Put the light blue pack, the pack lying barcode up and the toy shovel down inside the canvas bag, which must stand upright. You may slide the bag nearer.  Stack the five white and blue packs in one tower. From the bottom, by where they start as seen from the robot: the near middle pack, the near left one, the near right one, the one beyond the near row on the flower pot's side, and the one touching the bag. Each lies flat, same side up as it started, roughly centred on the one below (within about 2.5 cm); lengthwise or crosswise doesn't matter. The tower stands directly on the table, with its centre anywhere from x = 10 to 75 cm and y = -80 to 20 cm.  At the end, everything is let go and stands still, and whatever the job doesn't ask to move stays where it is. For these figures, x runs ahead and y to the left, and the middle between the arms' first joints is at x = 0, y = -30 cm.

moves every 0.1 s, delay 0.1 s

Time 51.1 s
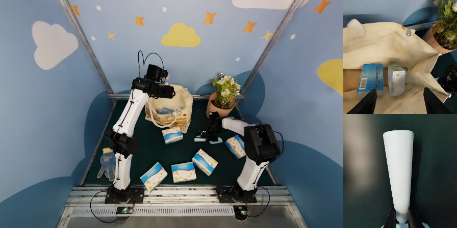C550 R568697350481598498500502600018 L498615388549565558587471460068

R499466496498499500490 L486469487514496499500
R496459500501498502490 L484467481516496500500
R496463501503498502490 L488473487514497500500
R492462502506497503490 L489472487516497499500
R487460503508496505490 L489477486516497500500
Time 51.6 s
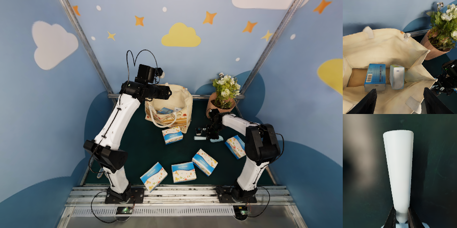C550 R566689351481598497498503600018 L492605377548557567588474460068

R485459506509495506490 L489486481513497502500
R481454508511493507490 L489479478516498501500
R478451508512492508490 L489475475518498501500
R475448507513491509490 L487477472517497501500
R480455505511492509490 L491480483515498501500
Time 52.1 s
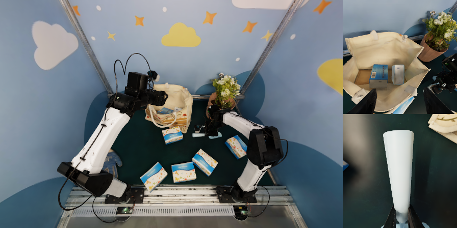C550 R560678354477597505491493599018 L487600362546548575589480458068

R480453504512492509490 L491483483514498501500
R478451504513491510490 L490488482514497501500
R474445505515489511490 L489492474513497502500
R477450504514491510490 L491488481512498501500
R478448503515491510490 L492484485512498501500
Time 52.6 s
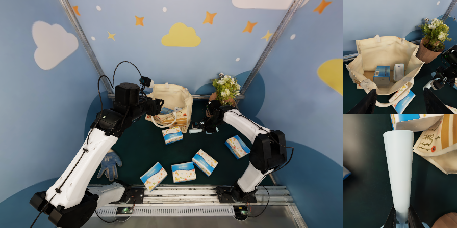C550 R553668356470595513484482597018 L483596350546539580589485457068

R478447502515490510490 L493489489511498501500
R475441503517489511490 L495498487509499502500
R474436503519489513490 L497500493506499502500
R475433501520489513490 L499497500505499501500
R477435501519489513490 L502499507503499501500
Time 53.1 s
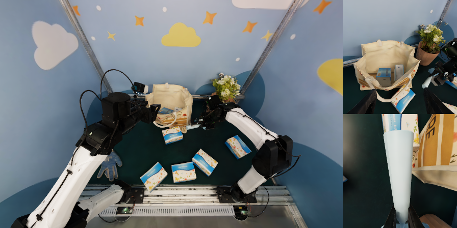C550 R545653357460589522476467591018 L480593342546532583589488456068

R478433502521489513490 L503502510
R479433502521489514490 L503502510
R481434501521489513490 L502502510
R480431503523489514490 L502502510
R480428503525489514490 L502502509
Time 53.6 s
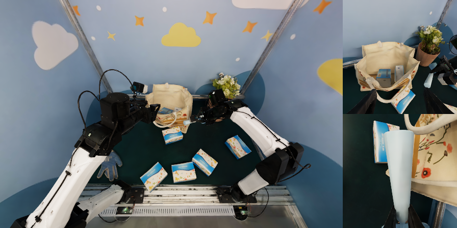C550 R539640358450581531472452583018 L481592343546531583589489456068

R482432502523489514490 L502503507
R481430504525489514490 L501502504
R481427505526488515490
R483433504524489514490
R481430505526488514490
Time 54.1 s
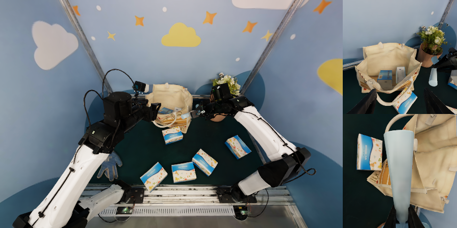C550 R533625361439568539471434570018 L481593345545531584589490456068

R478429507527488515490
R481435505525489514490
R476438509526487514490
R472441513526486514490
R476449511523488512490
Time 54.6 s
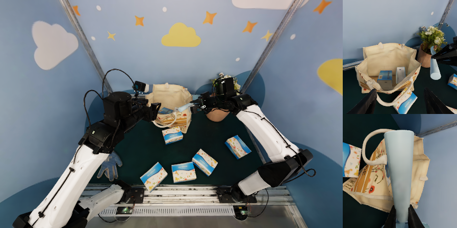C550 R526611365427552544474419552018 L481593345545531584589490456068

R472454513523487513490
R469456514524485513490
R474458511521488511490
R470460510522487512490
R466460508524486513490
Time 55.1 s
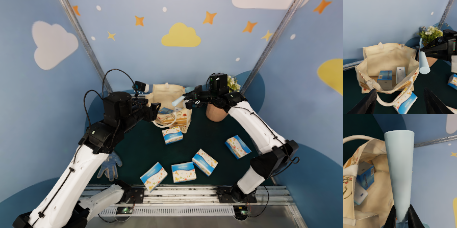C550 R514607372416537540477410536017 L481593345545531584589490456068

R472460505522487512490
R471463503521487512490
R473464500521488512490
R472462499521489512490
R478464497519490510490
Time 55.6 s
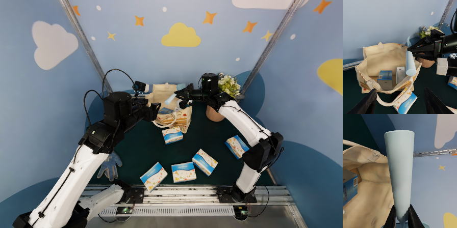C550 R502607375409525533481404522017 L481593345545531584589490456068

R483465496517492509490
R488466494516493509490
R489468493515494509490
R489470493514494508490
R491474494512495507490
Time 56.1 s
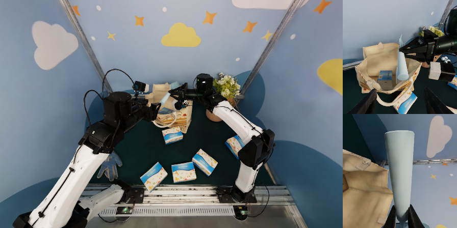C550 R496604374406518528485402514017 L481593345545531584589490456068

R492478495510495506490
R493477495510496506490
R493475495511496506490
R496473494511497506490
R499472495510497506490
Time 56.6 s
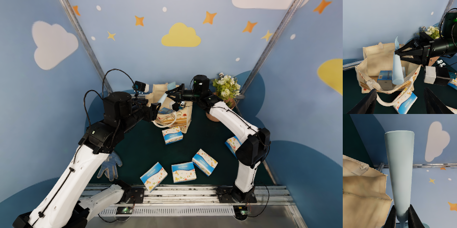C550 R493606374405517526486402512017 L481593345545531584589490456068

R501472495510498506490
R502473496509498506490
R502474496509498505490
R502475496508498505490
R503477496507499504490
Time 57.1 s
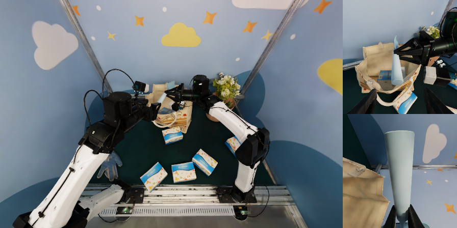C550 R492604374404514525488401508017 L481593345545531584589490456068

R503480497506499504490
R503484497504500503490
R503488497503500502490
R502491497
R502492497
